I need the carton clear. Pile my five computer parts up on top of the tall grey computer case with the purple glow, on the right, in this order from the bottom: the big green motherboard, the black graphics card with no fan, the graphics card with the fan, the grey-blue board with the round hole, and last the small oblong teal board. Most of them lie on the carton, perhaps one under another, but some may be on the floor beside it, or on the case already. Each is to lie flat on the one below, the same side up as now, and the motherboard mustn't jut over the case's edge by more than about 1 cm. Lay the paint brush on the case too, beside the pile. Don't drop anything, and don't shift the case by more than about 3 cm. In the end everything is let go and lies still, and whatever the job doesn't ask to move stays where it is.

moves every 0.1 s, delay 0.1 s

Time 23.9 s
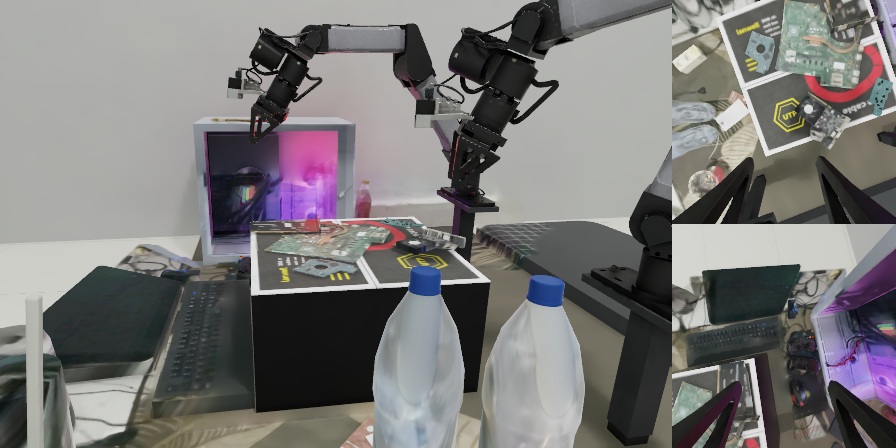C516 R453529520448585502501499600091 L549535433460591507515499599068

R503512472500499501500 L512494465499496499500
R502515471500500501500 L513496464498496499500
R502521466501500499500 L513495456498494498500
R502518472 L512497466499496499500
R502519471501499500500 L513496468499497499500
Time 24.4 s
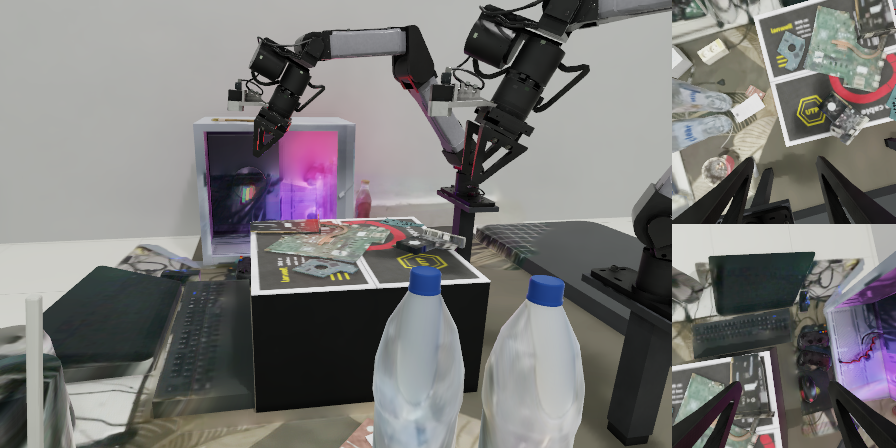C516 R456538508453588500498499600091 L551529419458591503506500600068

R502514471500499500500 L514496466499497498500
R503516467500499500500 L514494459499496498500
R501512472 L512496469
R503513470500499500500 L512494472500499499500
R502511469499499501500 L511492470501498500500
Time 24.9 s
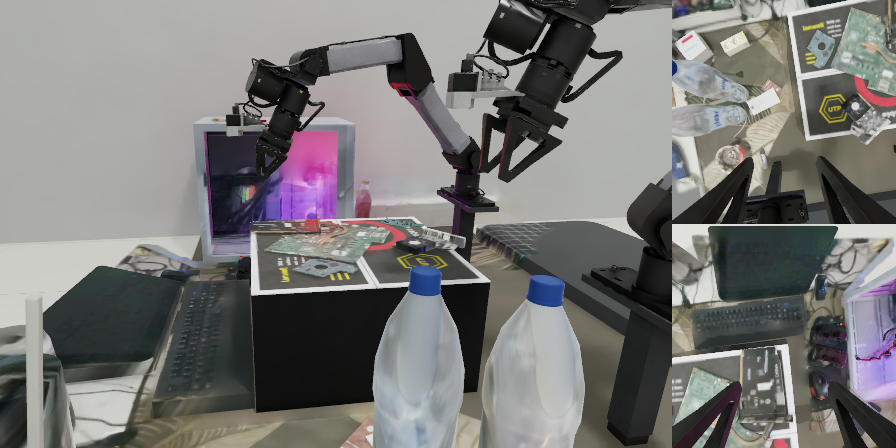C516 R459547497459591499494499600091 L554527406460592499500501600068

R503514465499499500500 L511487463501496501500
R504511471 L508487474
R502504481 L507485476500500502500
R501497492 L508485473500500502500
R498491498 L508484466501498502500
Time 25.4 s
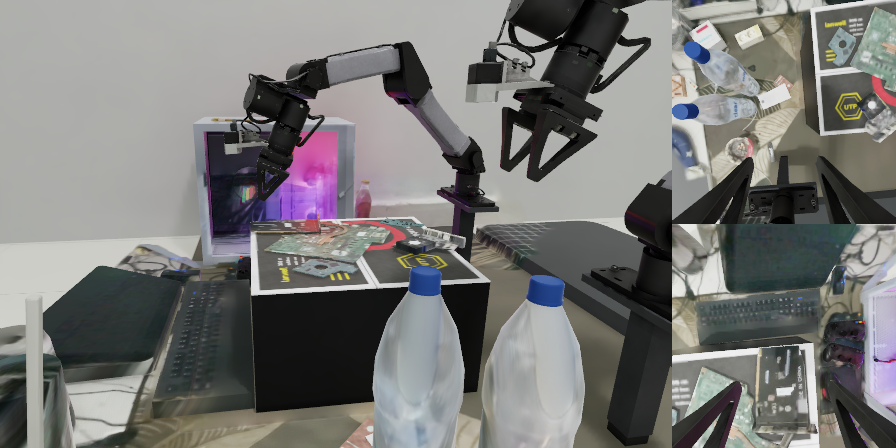C516 R461553488461592498492499600091 L558523391462592496491501600068

R498491498 L507487475501500502500
R498492498 L505489482501502502500
R498492498 L504492486501502502500
R498493499 L503492486
R499493499 L502493487500501502500
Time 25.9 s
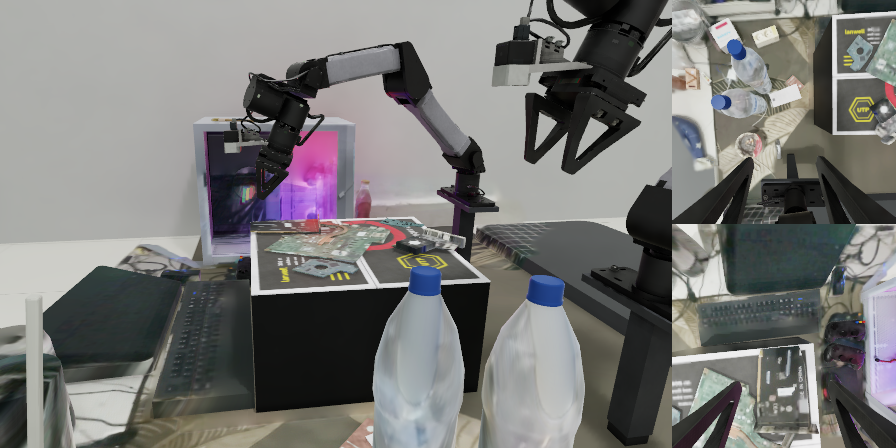C516 R460552488460592497493500600091 L561519380461592494485500599068

R499494499 L500494490
R500495499 L499494492501501502500
R500496499 L499495492
R501497499 L499495493
R501497500 L499495494501500502500
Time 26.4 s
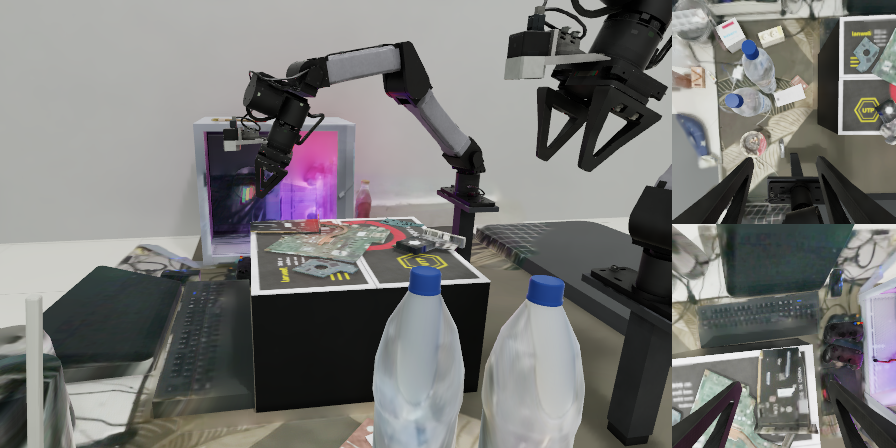C516 R460552488459591498494499600091 L562518376461592494485500599068

R501497500 L499495494
R500498500 L498495496
R500497500 L498497498
R500498500 L498498500
R500498500 L498498500
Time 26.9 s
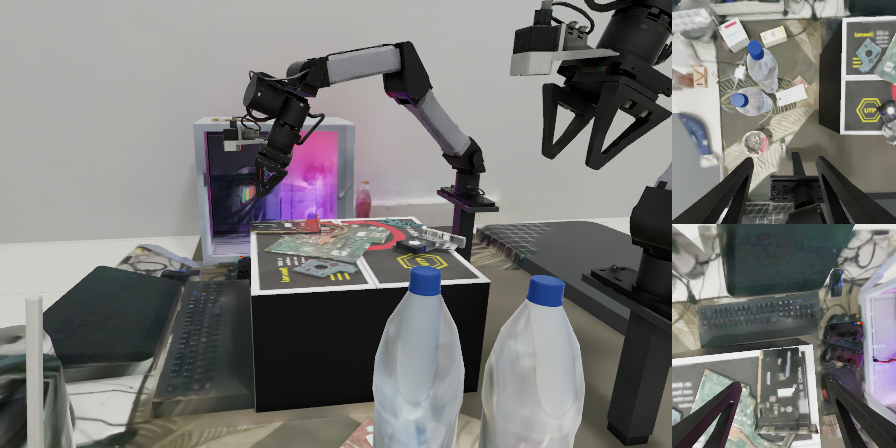C516 R460552488459591498494499600091 L562517374462592494485500599068

R501498500 L498498500
R500498500 L498498500
R500498500 L498498500
R500498500 L498498500
R500498500 L498498500
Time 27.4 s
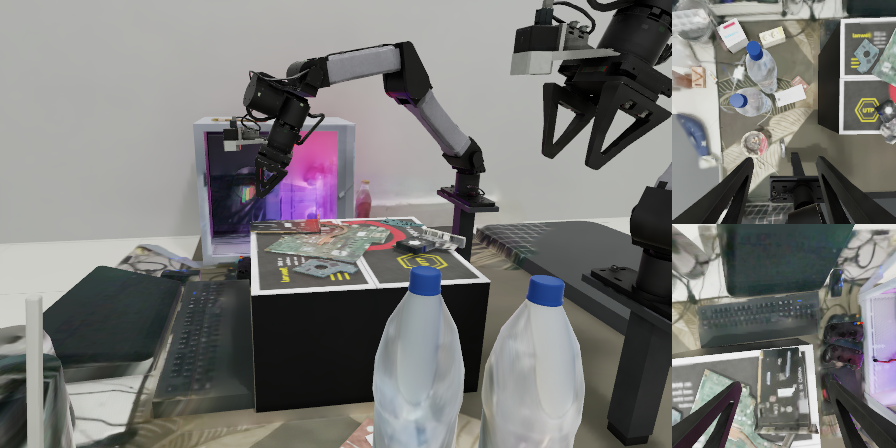C516 R460552488459591498494499600091 L562517375461592495485499599068

R500498500 L498498500
L498498499
L499498499
L499498499
L499498499
L499499499
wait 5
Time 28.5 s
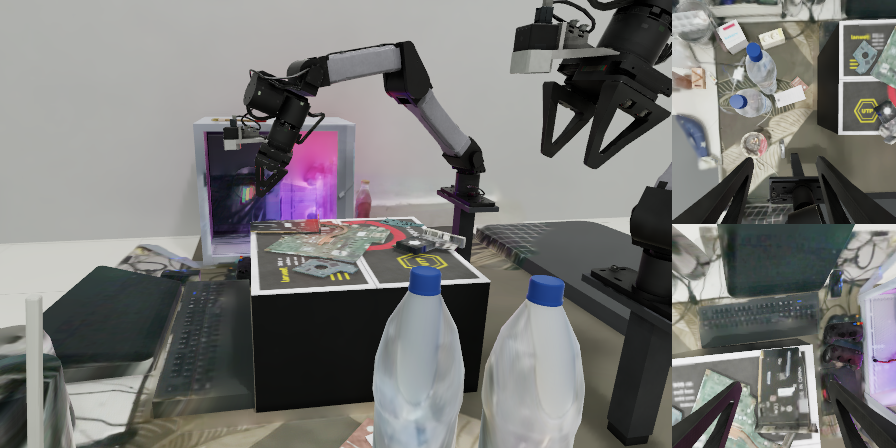C516 R460551488459591498494499600091 L562517375460592495485499599068

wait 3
R494513498
R488526497
R483536495
R480546494
R482551496
R487551498
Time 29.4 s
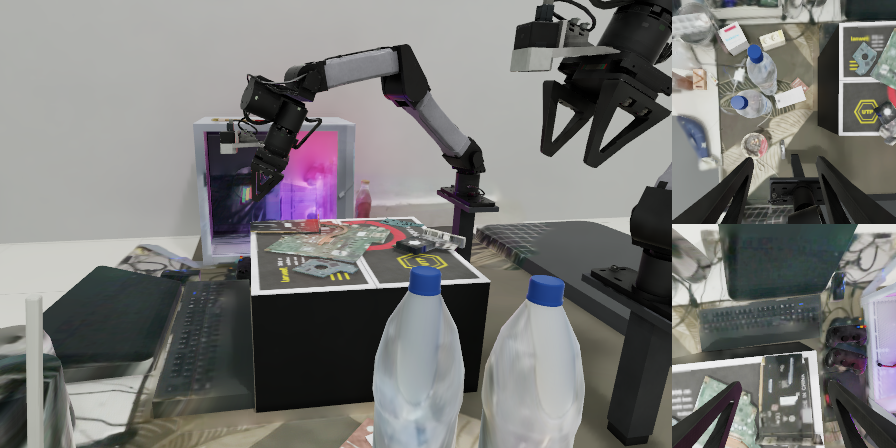C516 R457557487458591498494500600091 L561516374460591495485499599068

R489541499
R492538500
R495540501
R497543502502500497500
R501540503502500497500
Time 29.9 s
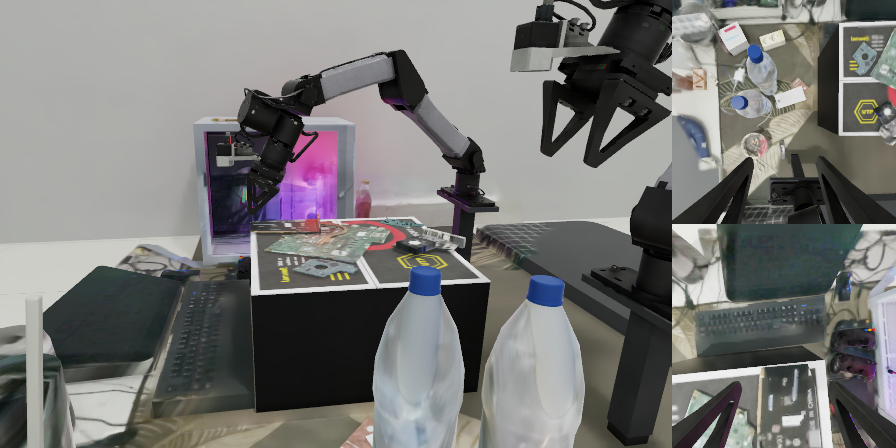C516 R456561486456590497494501600091 L561516374460591495485499599068

R503537503501500497500
R505534504502500497500
R504524502
R502516500
R503511499
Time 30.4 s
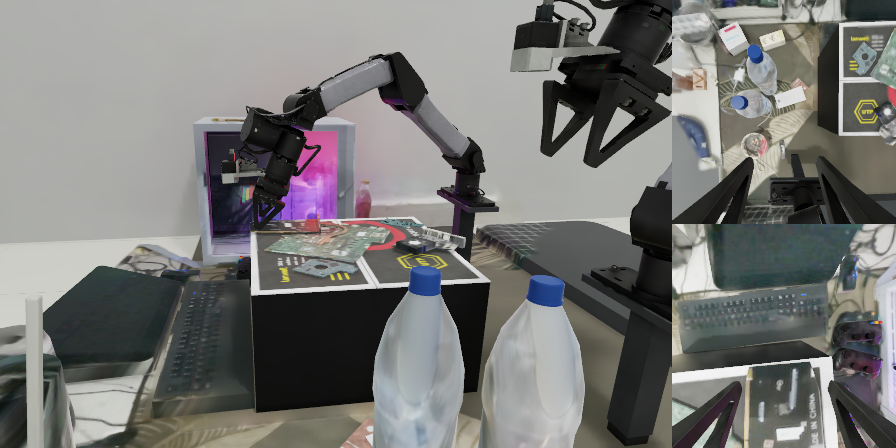C516 R459570488461592499494498600091 L561516374460591495485499599068

R500505498
R497499497
R496498497
R496499497
R496499498
